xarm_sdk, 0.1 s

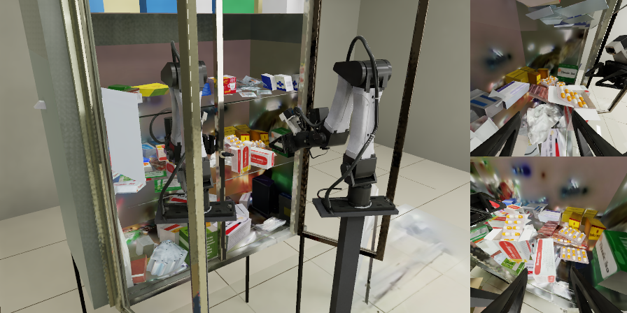R 320 -47 99, 62 73 -28, 76 -65 -2, 61. L 311 186 124, 73 -68 -6, -68 -73 1, 70. Camera -898 190 525, 93 -7 -36, -7 -100 0
right.set_servo_cartesian([319.9, -46.9, 98.8, -176.5, -73.4, 45.7])
right.set_gripper_position(560)
left.set_servo_cartesian([310.9, 185.9, 123.9, 167.3, -86.3, -30.1])
left.set_gripper_position(648)

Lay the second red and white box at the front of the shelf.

right.set_servo_cartesian([312.2, -49.0, 92.4, -177.3, -72.4, 47.3])
right.set_gripper_position(572)
left.set_servo_cartesian([310.7, 185.8, 124.0, 168.3, -86.3, -31.0])
left.set_gripper_position(649)
